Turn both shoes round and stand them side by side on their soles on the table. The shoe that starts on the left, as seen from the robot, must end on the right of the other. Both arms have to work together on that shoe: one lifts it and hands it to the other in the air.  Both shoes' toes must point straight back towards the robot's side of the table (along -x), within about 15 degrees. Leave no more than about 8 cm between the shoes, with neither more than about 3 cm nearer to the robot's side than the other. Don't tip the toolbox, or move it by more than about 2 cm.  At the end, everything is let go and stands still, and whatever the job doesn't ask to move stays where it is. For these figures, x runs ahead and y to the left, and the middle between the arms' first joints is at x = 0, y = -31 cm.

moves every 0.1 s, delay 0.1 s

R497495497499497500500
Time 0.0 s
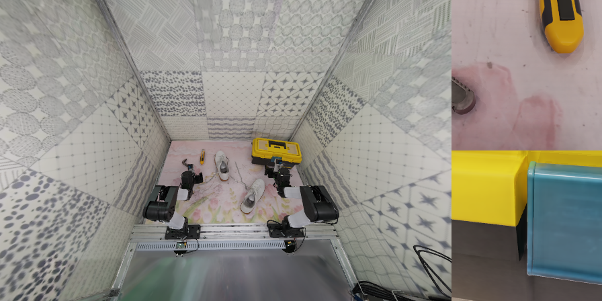C551 R588706379501538593600503498091 L446716369502555584600495501091

R494490493498495500500
R489481488497490500500
R485473485497487499500
R481469480494482499500
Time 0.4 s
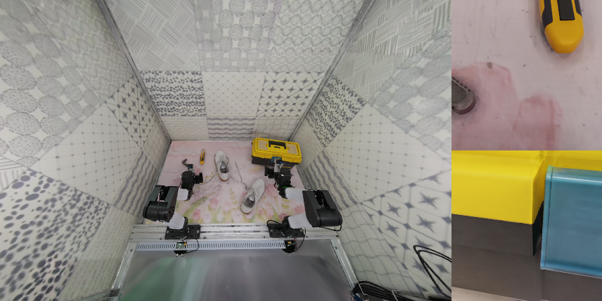C551 R586703377496539592600503503091 L446716369502555584600495501091

R478468477491479498500
R476470474489476497500
R474476470487474497500
R474488469486472496500
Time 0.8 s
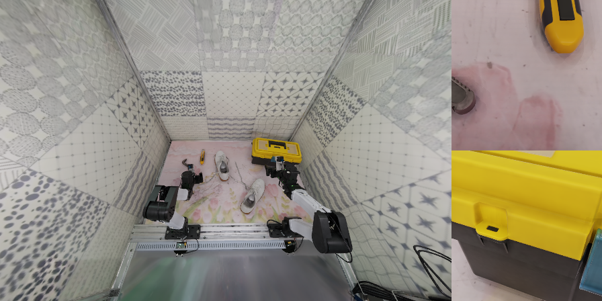C551 R581689371480542589598502521091 L446716369502555584600495501091

R475494468485472496500
R476498470486471495500
R477498471488471495500
R479499472490471495500
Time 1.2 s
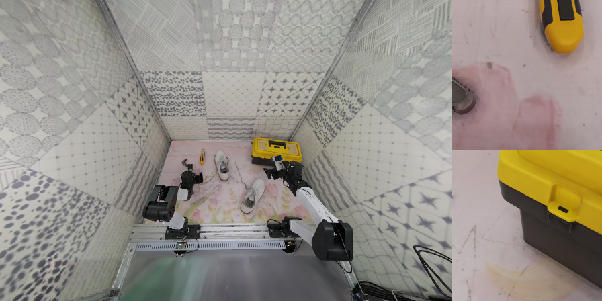C551 R575686363462553576590501544091 L446716369502555584600495501091

R480503473490471495500
R481504474491471495500
R481502474492471494500
R481500473493471494500
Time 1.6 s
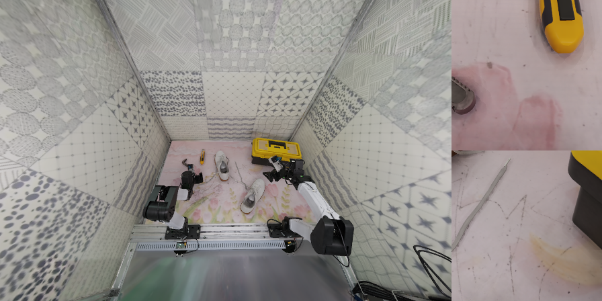C551 R571687357449562559576501565091 L446716369502555584600495501091

R481499473493471494500
R481499472494471494500
R481499471494470494500
R480499470494470494500
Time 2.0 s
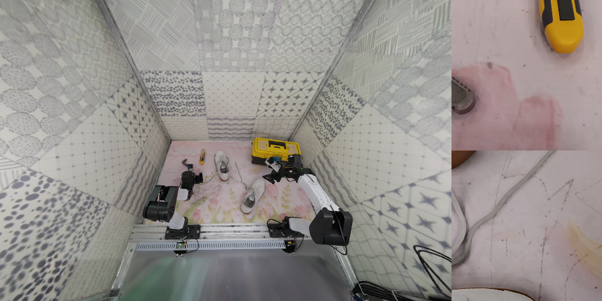C551 R568687353442570542558499582091 L446716369502555584600495501091

R481499470494470494500
R482499470494471494500
R483498469494472494500
R484498470495472493500
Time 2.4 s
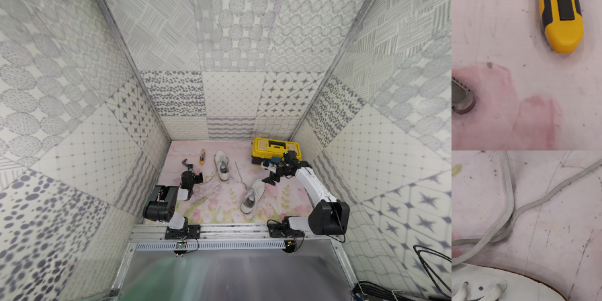C551 R564687347439576523533498594091 L446716369502555584600495501091

R486499470495473492500
R488500470496473491500
R489500470496473490500
R490500471497474490500
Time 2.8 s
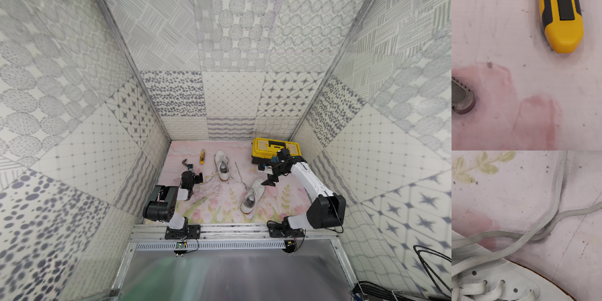C551 R560687342441581506506497600091 L446716369502555584600495501091

R491499471497474490500
R492500471497474490500
R493499472497474490500
R493499472498474490500
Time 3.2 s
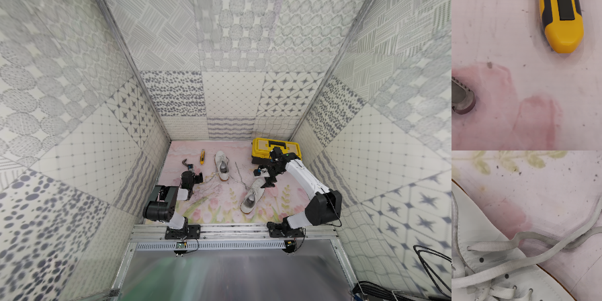C551 R556687337449586494480495598091 L446716369502555584600495501091

R494499472499475490500
R495499472499475489500
R495499473499475489500
R495499474500475489500
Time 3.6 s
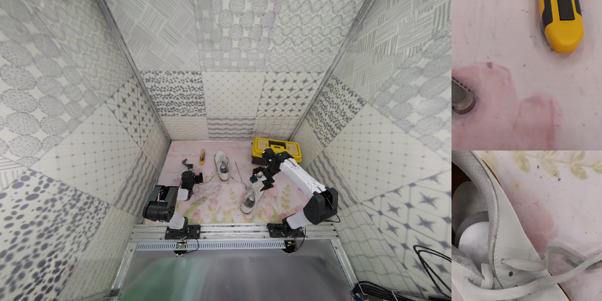C551 R552687332460590486455494589091 L446716369502555584600495501091

R496499474500475490500
R501498479499482492500
R502498481499484493500
R502498482499485493500
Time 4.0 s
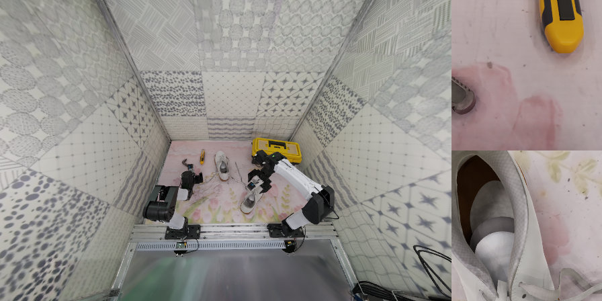C551 R549687328470594483436494577091 L446716369502555584600495501091

R500498481499484493500
R500498481499485493500
R502498483499487493500
R503498484498488494500
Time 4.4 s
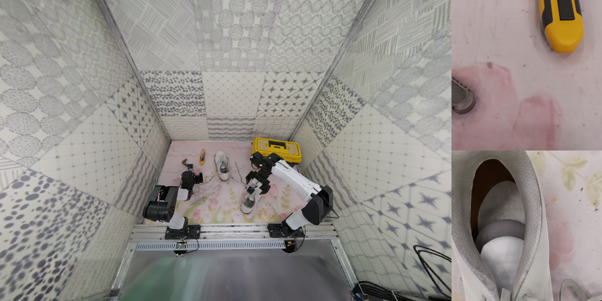C551 R547687325476596483426493567091 L446716369502555584600495501091

R504497485498489494500
R504497485498490494500
R505497486498492495500
R506497488497495496500
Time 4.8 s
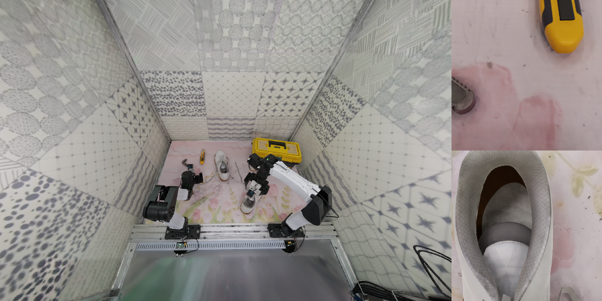C551 R546687324480597484419493559091 L446716369502555584600495501091

R507497490496497496500
R507497490496498496500
R507497490496498496500
R506497489495498497500
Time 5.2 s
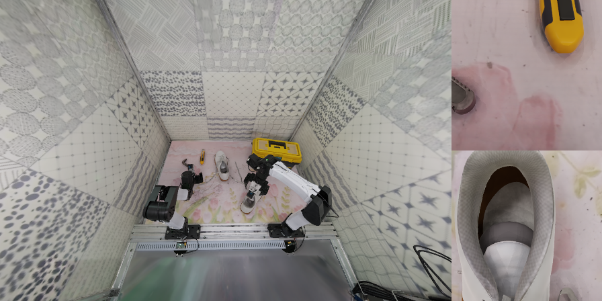C551 R546688323481597484418494557091 L446716369502555584600495501091

R506497489495498497500
R506496489495498497500
R506497489495498497500
R506497489495498497500
R506497489495498497500
R506497489495499497500
R506497489495499497500
R505497490496499497500
R504497491496499497500
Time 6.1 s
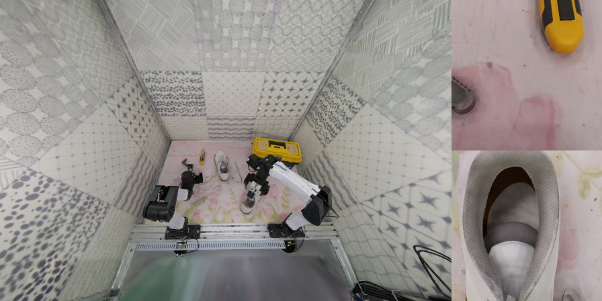C551 R547687323482597483418495557091 L446716369502555584600495501091

R504497492496499498500
R504497492496499498500
R504497492496499498500
R505498492496499498500
R504498492496499498500
R504498492496499498500
R504498492496499498500
R504498492496499498500
R504498492496499498500
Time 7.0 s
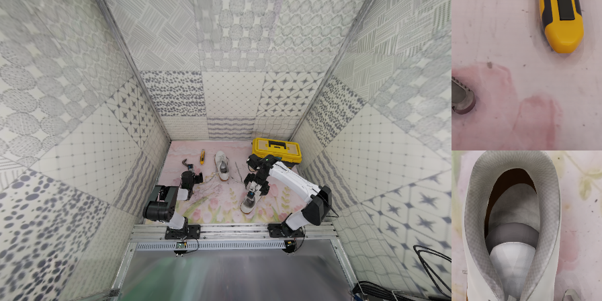C551 R547687323482597483418495556091 L446716369502555584600495501091

R504498493497500498500
R502498495
R501499497
R500499498
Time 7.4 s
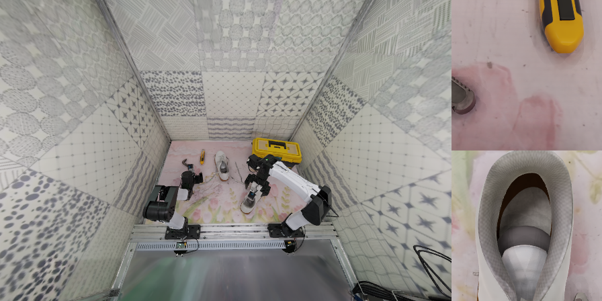C551 R548687321484597481417498556091 L446716369502555584600495501091

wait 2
R500506499
R500512499
R501525500
R501537501
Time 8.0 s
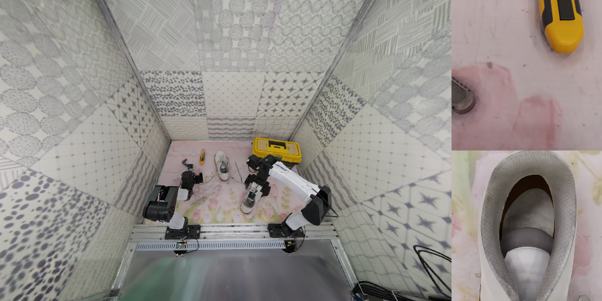C551 R548688321485597480417499556091 L446716369502555584600495501091

R500543503
R498543506503501502500
R496531508504501503500
R495528508504501503500
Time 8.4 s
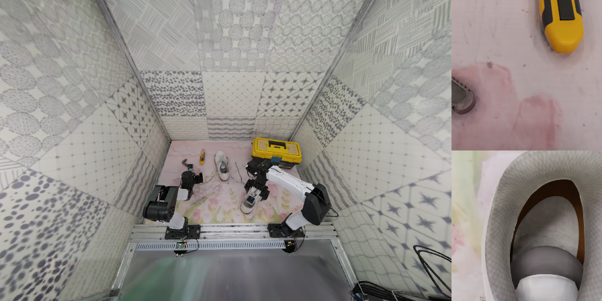C551 R550700319487596477417502556091 L446716369502555584600495501091

R495526507503501503500
R497527504502501502500
R497524503
R496520503502502502500
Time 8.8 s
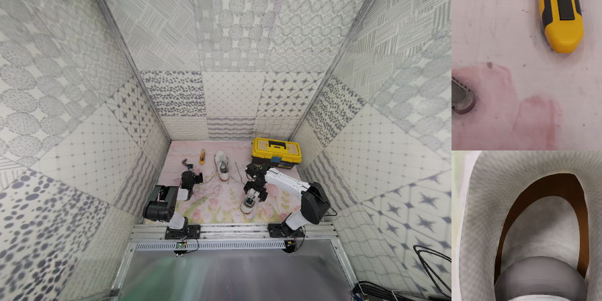C551 R549707319486597478417501556091 L446716369502555584600495501091

R497517503502502502500
R497515502
R498512501
R498512500
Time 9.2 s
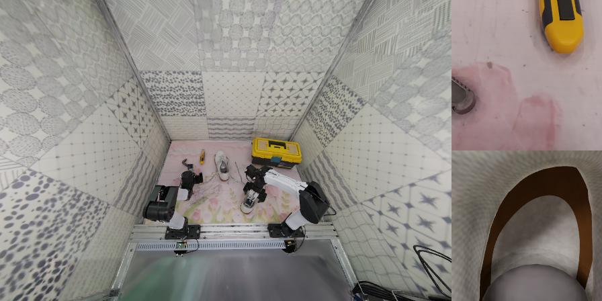C551 R549711320485597480417499556091 L446716369502555584600495501091

R498513499
R499514498
R499512499
R499508499
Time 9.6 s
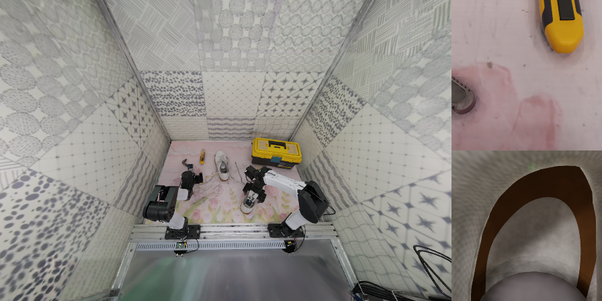C551 R548713320485597480417498556091 L446716369502555584600495501091

R499506500
R500506499
R500506498499501500460
R500505498499501500460
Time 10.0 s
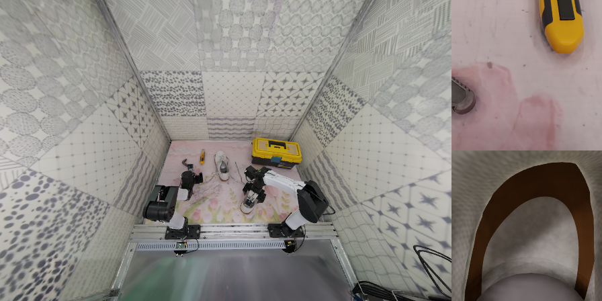C551 R548714320485597480417498556083 L446716369502555584600495501091

R499505499500501500460
R499505499500501500460
R499505500500501501460
R499505500500501500460
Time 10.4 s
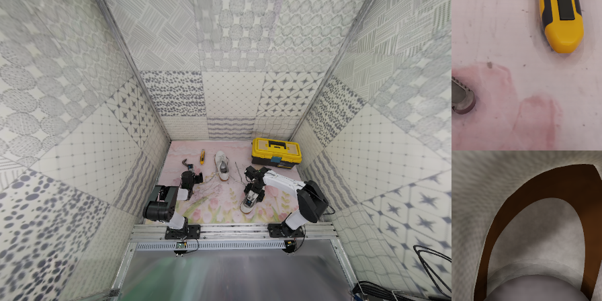C551 R548714320485597480417499556073 L446716369502555584600495501091

R499505500
R499505500
R499505499
R499505499
R499505499
R499505500
R499505499
R499505500
R499498500500504501490
R499491500500507501490
R499479500500513500490
R499467500500519500490
R500458502501524501490
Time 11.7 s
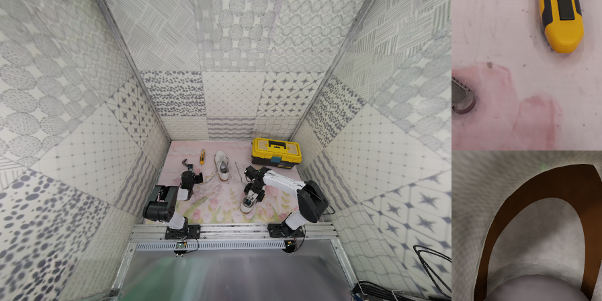C551 R548713320485597480421500561073 L446716369502555584600495501091

R500453504502527502490
R501460506502529502490
R502469507501530502490
R503479510500531502490
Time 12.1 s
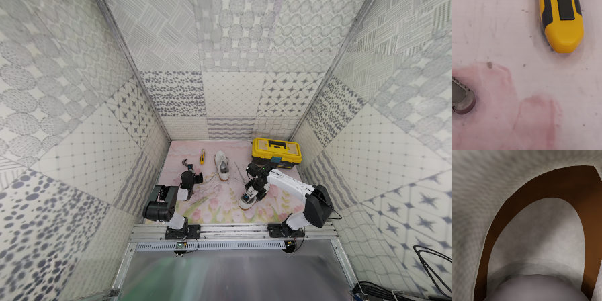C551 R547704320481597485436500577073 L446716369502555584600495501091

R503483513501531502490
R501484516503531503490
R499484517504531503490
R499485520505531504490
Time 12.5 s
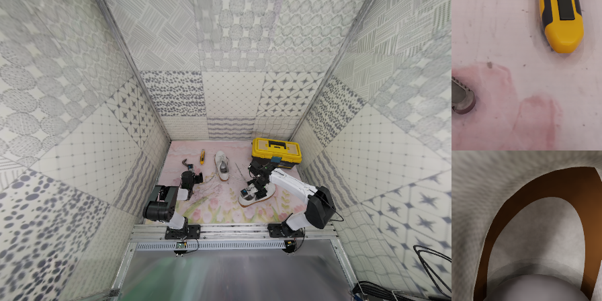C551 R548702321480597487460504592073 L446716369502555584600495501091

R499486521506532503490
R500487523506532503490
R501487522507532503490
R502487523507532503490
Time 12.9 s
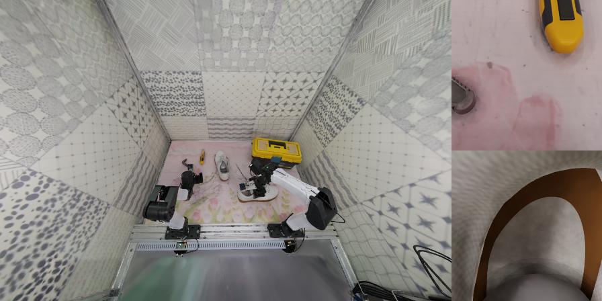C551 R548701324478597493487504599073 L446716369502555584600495501091

R502488523507532502490
R503489522506532502490
R503490522506532502490
R503490523507532502490
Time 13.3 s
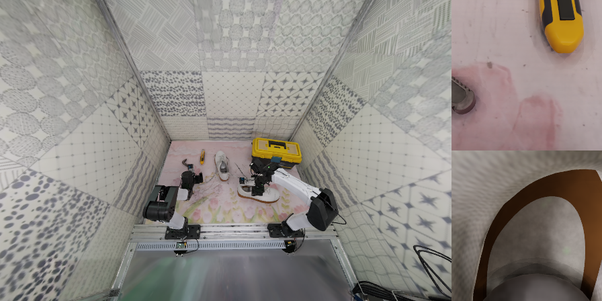C551 R547701328479598500515503599073 L446716369502555584600495501091

R503490524507532502490
R503491524507533502490 L504496495
R503492524507533502490 L508491491501499500500
R503493525507533502490 L515484483502498500500
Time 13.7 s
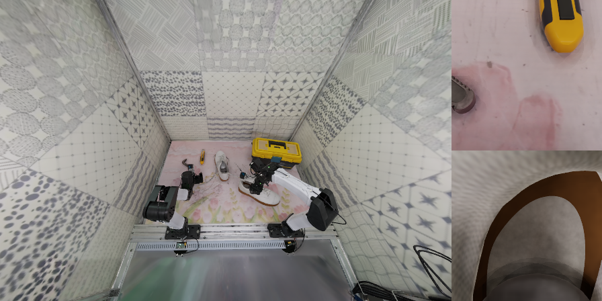C551 R548701331482598506542502591073 L446716369502555584600495501091

R503494525507532502490 L519479478502497501500
R503495524507530502490 L520478474501495501500
R502496523507528502490 L518480471500493501500
R502497522507524502490 L513487473498492501500
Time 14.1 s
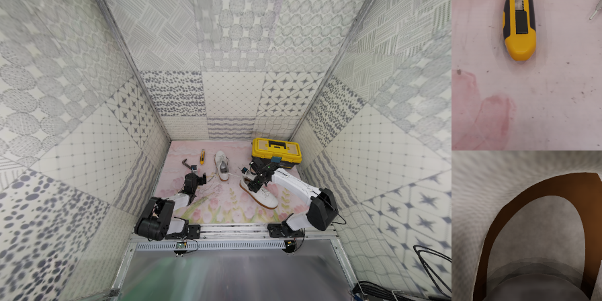C551 R548701335486598512565500576073 L455707363504550587600495498091

R501497522506524501490 L513492473497491502500
R501497522506524501490 L515494474497490503500
R501496521507522501490 L515493477498490503500
R501493523508523502490 L518488483501488502500
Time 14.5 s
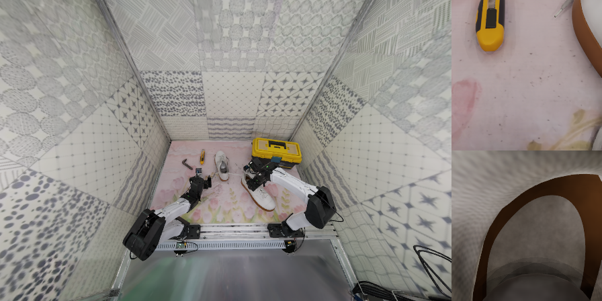C551 R548703337490599514580499560073 L465703355502549587600497499091

R500491525509523502490 L521484488503486502500
R499491524508521502490 L521485491504487501500
R499492524508521502490 L522489493505487502500
R498491524509522502490 L522492495505486502500
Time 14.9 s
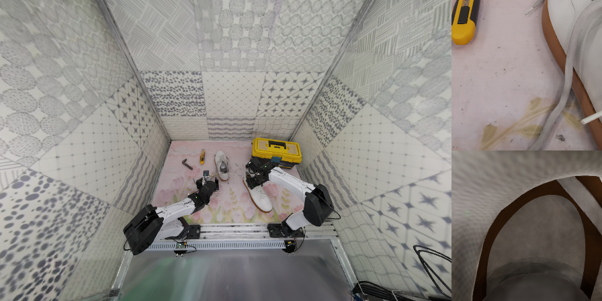C551 R549705340495599515590498544073 L476699350498548588600498503091

R498491524509521502490 L526492496506487502500
R499494523509522502490 L529490498507487502500
R501498521509523501490 L529490498507487502500
R501499520509522500490 L527491498507488502500
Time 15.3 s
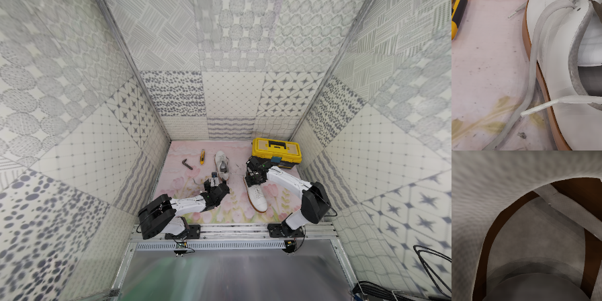C551 R548706343497598517596498527073 L488699349492545589600500509091

R502503517508520500490 L522492497506489502500
R504506516507518499490 L515494497506490503500
R505507514507516499490 L512495497505491504500
R506506512507514498490 L507496497504492504500
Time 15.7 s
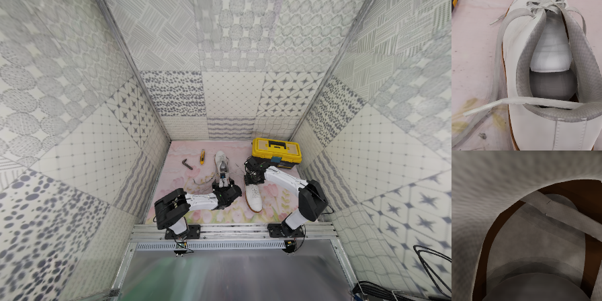C551 R546709345499598519599499512073 L499697348486541590599499516091

R506506510507511498490 L505495498504494504500
R504504510507509499490 L503495498504495504500
R503503511507507500490 L504496498503495504500
R502502512507506500490 L505496498503496504500
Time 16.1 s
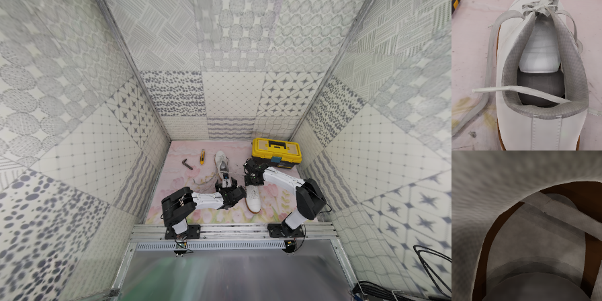C551 R548712345503598518600496503073 L502697348482539590598499519091

R501501512507505500490 L504496498503496504500
R501502512507504500490 L500497498503497504500
R501504511507504500490 L498497498502497504500
R501504511507504500490 L497496498502498504500
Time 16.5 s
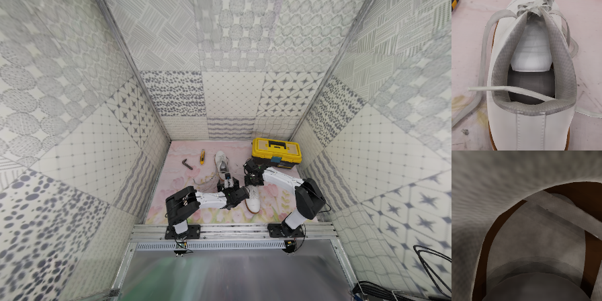C551 R548713345503598519600496501073 L504697348481539590598499521091

R501503511507504500490 L497496499502498504500
R501503511506504500490 L497496499502498504500
R501503511506504500490 L498496499503498504500
R501503511506504500490 L498496499503498504500
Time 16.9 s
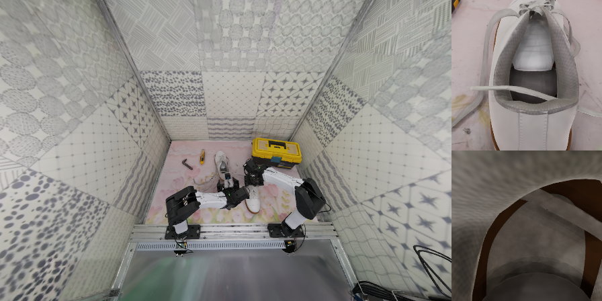C551 R548714345503598519600496501073 L504697348481539590598499521091

R501503511506504500490 L498496499503498504500
R501503511506504500490 L498496499502499504500
R501503511506504500490 L498496499502499504500
R501503511506504500490 L498496499502499504500
R501503511506503500490 L498496499502499504500
R501503511506504500490 L498496499502499504500
R501503511506504500490 L498496499502499504500
R501503511506504500490 L498496499502499504500
R501503511506504500490 L498496499502499504500
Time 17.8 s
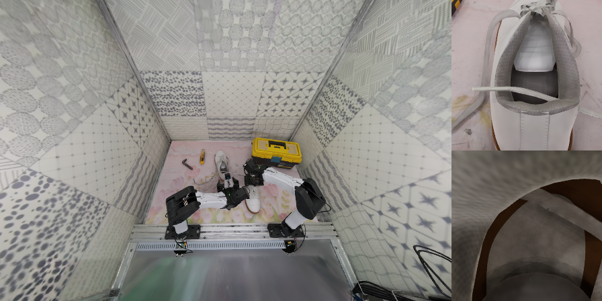C551 R548714345503598519600496501073 L504697348480538590598500522091

R501503511506503500490 L499497499502499503500
R501503511506504500490 L499497500501499503500
R501503511506504500490
R501503511506504500490
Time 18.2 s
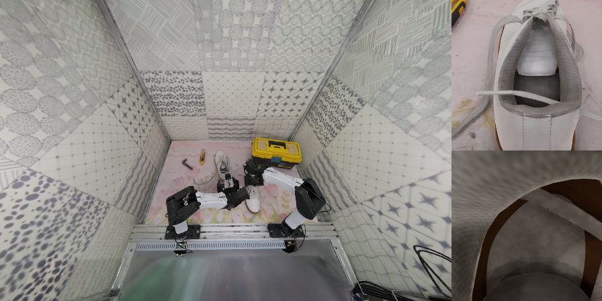C551 R548714345503598519600496501073 L504696347479537591598501522091

R501503511506503500490
R501503511506503500490
R501503511506503500490
R501503511506503500490
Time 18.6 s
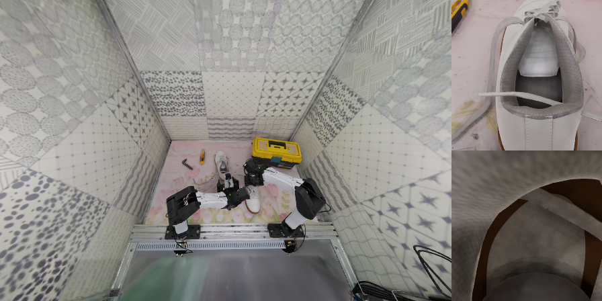C551 R548714345503598519600496501073 L504696347478536591597503522091

R501503511506503500490
R501503511506503500490
R501503511506503500518 L500507503503500500500
R501503511506503500518 L500514506505500500500
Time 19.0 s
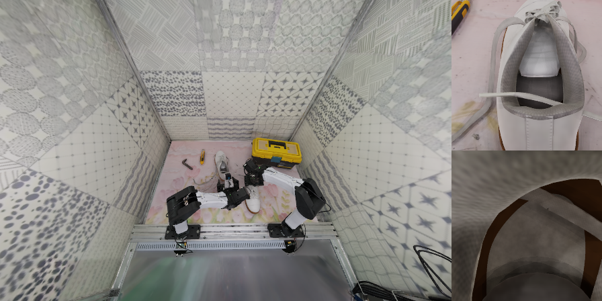C551 R548714345503598519600496501073 L504696347478536591597503522091

R501503511506503500516 L498527512509501501500
R502502510506503500500 L496536516512501503500
R502501508505502500500 L498526515511501501500
R502493505503502500500 L502518521513501498500
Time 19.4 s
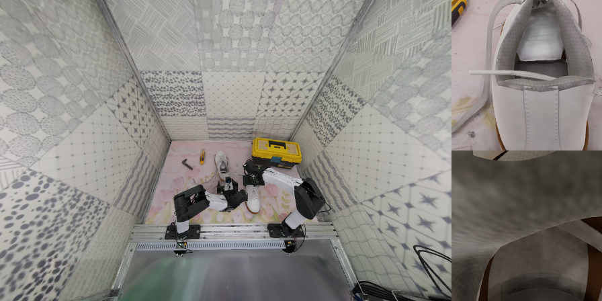C551 R548715347503598522600497499090 L502707349477530593597508521091

R502485503 L504512526516501495500
R502485503 L502508521513501495500
R501472502 L498504523511501496500
R501459501503501500500 L500495527510502494500
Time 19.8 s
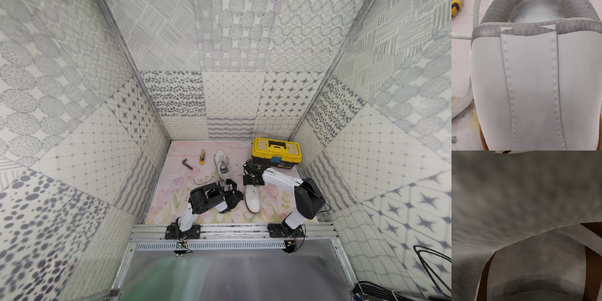C551 R548714347504598522600496499090 L502716355477520595597508522091

R502447500504499500500 L498494532508502495500
R505441497505497501500 L500495534506503496500
R507454495504497500500 L505491525504505496500
R512458492505492499500 L506492523503506496500
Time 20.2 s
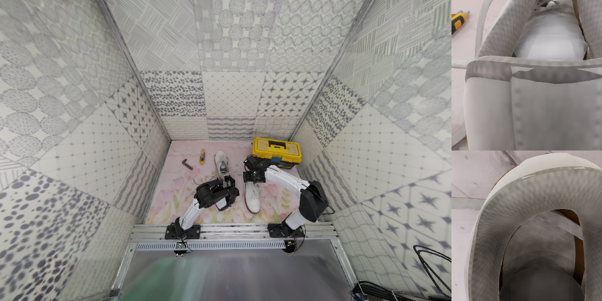C551 R547702348502597525600498498090 L499717363474514595597505526091

R516459492507488498500 L504496524502506498500
R520453493510482499500 L503499524502506499500
R523447495513479501500 L502501521501505499500
R525448496514477502500 L504499513501506499500
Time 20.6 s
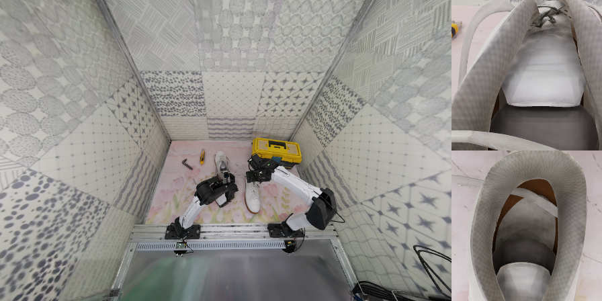C551 R551692345500596530600497510090 L499717370474513596597503525091

R524451495513475502500 L506497507501506499500
R521455493512473503500 L506498504501506499500
R518456492512472503500 L505498503501505499500
R517454492513472505500 L504498503501505499460
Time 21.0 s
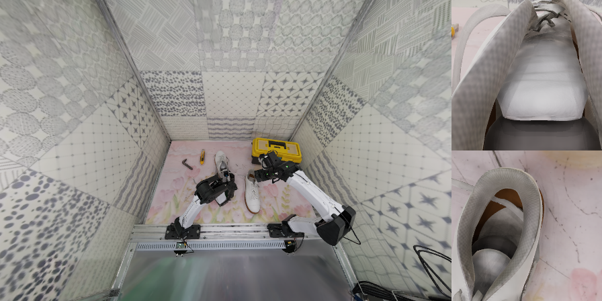C551 R560679344491591540596498528090 L499717372475513596597503525091

R514451492513471506500 L504498503501505499460
R513451491513471507500 L503498503501504499460
R509454490512471507500 L503498502501504499460
R504464489510475506500 L503498502501504499460
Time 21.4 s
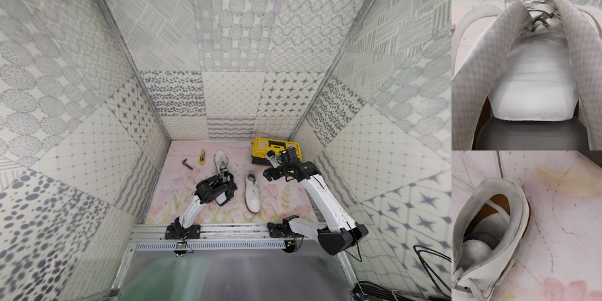C551 R568667344478586546589498546090 L499717372476513596597503524072

R500468488509477506500 L503498502501504499460
R498471488508480506500 L503498503501504499490
R499472490508482507500 L503498503501504499490
R498474491508484506500 L503498502501503499490
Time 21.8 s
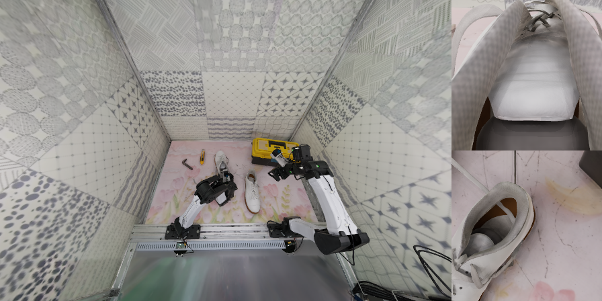C551 R572660343467582546580499560090 L499717372476513596597503524072

R496480492506486505500 L503498502501503499490
R495482493505488505500 L503498502501503499490
R496482494505489505500 L503498502501503499490
R498482494505490505500 L503498502501503499490
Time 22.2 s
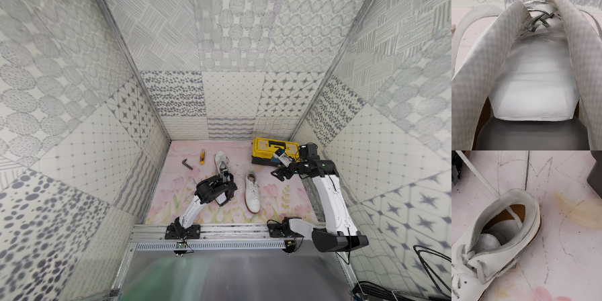C551 R573656342460580545574499567090 L499717372476513596597503524072

R498481494505491505500 L503498502501503499490
R497484494505492505500 L503498502501503499490
R495486495504493504500 L502499502500503499490
R494489495504495504500 L502499501500503498490
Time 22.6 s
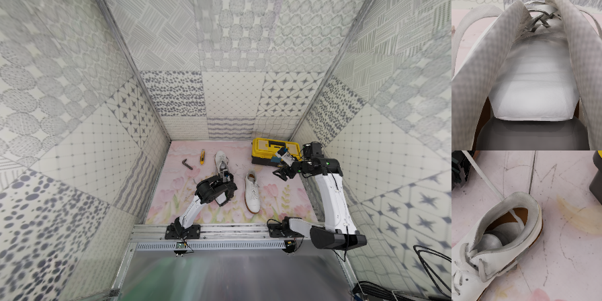C551 R574654341456578544571499571090 L499717372477512596597504523072

R494489496503496503500 L502499501
R495489496504497503500 L502499501
R495489497504497503500 L502499500
R495489497504497503500 L502499500
R495489497504497503500 L502499500
R495489497504497503500 L502499500
R495489497504497503500 L502499500
R495489497504497503500 L502499501
